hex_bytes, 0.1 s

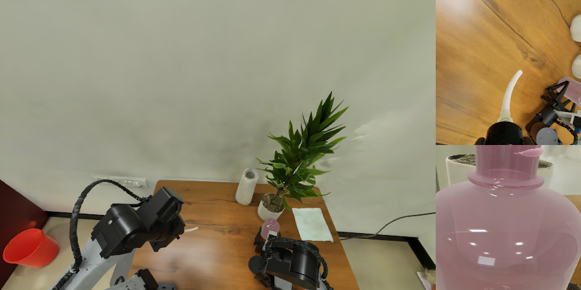R 256 850 280, 31 7 95, 95 -7 -30, 78. L -108 603 203, 27 92 29, 73 -39 56, 25. Camera 890, 2 72 69, 100 -3 0

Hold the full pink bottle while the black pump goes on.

7FA7FF8008018097F72A7800800800800800800FFF
